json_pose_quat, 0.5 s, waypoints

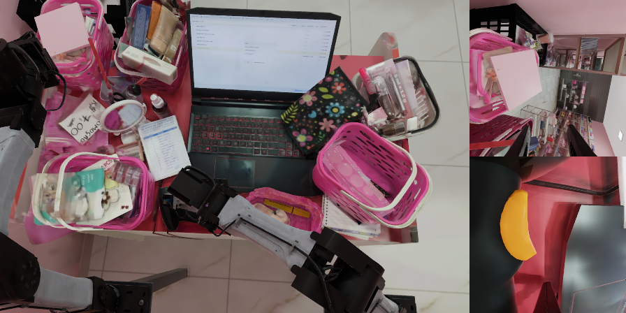R 258 74 19, 27 13 -95, 96 0 27, 0. L 531 446 261, 88 29 -37, 36 10 93, 40. Camera 125 -13 860, 28 4 -96, 4 -100 -3
{"right": {"position": [0.258, 0.074, 0.019], "rotation": [0.051, 0.691, 0.707, 0.141], "gripper": 0.000}, "left": {"position": [0.531, 0.446, 0.261], "rotation": [0.324, 0.491, 0.666, 0.458], "gripper": 0.040}}

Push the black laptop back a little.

{"right": {"position": [0.256, 0.073, 0.008], "rotation": [0.050, 0.692, 0.706, 0.141]}, "left": {"position": [0.531, 0.446, 0.262], "rotation": [0.324, 0.491, 0.665, 0.460]}}
